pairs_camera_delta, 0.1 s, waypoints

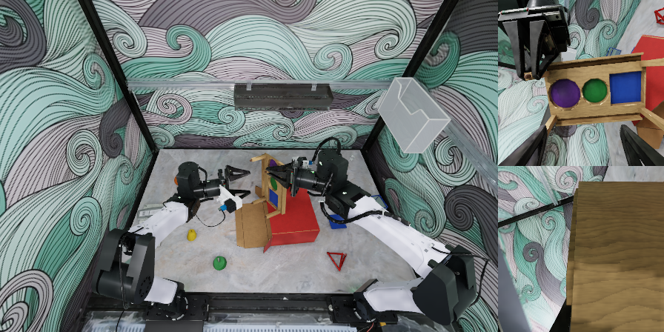R 66 17 688, -90 -19 40, 3 88 48, 10. L -11 57 757, 97 -14 21, 1 84 55, 81. Camera 884, 0 -65 -76

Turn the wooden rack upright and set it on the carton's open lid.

R: position x=-7 y=-9 z=-20 rotation rx=+5.3 ry=-5.3 rz=-0.5 grip=-10 | L: position x=+1 y=+1 z=-1 rotation rx=-0.4 ry=+0.0 rz=+0.2 grip=+1
